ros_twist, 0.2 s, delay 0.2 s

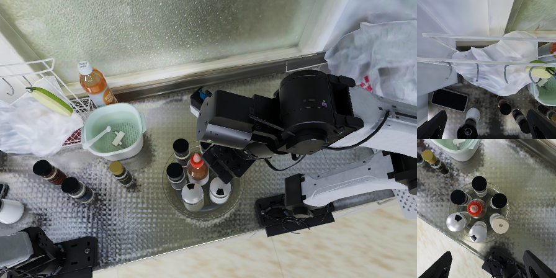R 97 -133 255, 34 24 -91, 58 -81 0, 84. L 280 361 299, 46 1 -89, 0 -100 -1, 94. Camera -107 -55 742, 43 -9 -90, -21 -98 0

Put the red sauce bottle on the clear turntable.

right_twist: {linear: {x: 0.000, y: 0.000, z: 0.000}, angular: {x: 0.00, y: 0.00, z: 0.00}}
right_gripper: {position: 0.085}
left_twist: {linear: {x: 0.000, y: 0.000, z: 0.000}, angular: {x: 0.00, y: 0.00, z: 0.00}}
left_gripper: {position: 0.095}
